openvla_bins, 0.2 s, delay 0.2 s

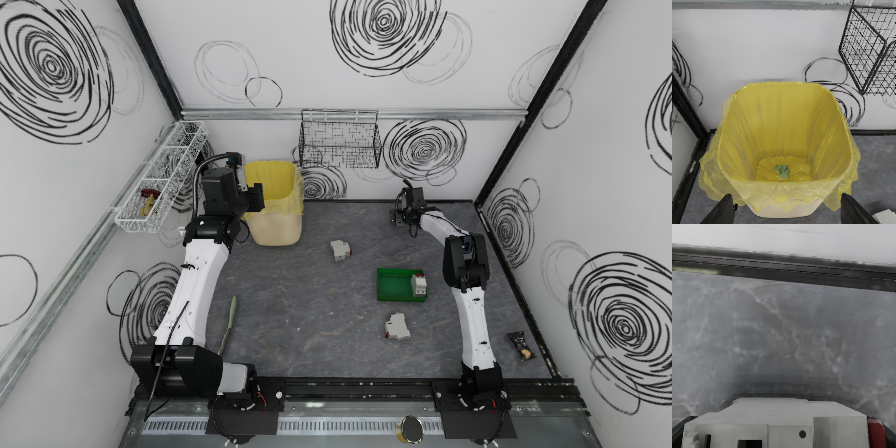R 275 -25 1144, -5 1 100, 100 -5 5, 90. L -238 -99 756, 1 -47 88, 100 1 -1, 59. Camera 888, 0 -65 -76

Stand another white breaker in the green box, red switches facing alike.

128 128 128 128 128 128 234 128 128 128 128 128 128 159
